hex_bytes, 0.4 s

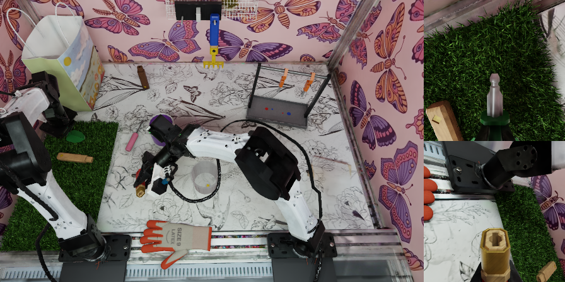R -200 746 251, -68 46 -57, -69 -67 28, 20. L -491 783 453, -23 97 7, 36 1 93, 11. Camera 849, 1 88 48, 100 -2 0

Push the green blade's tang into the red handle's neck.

7558197B07C57E47CDFFF6227666C97AC6EE8E6FFF
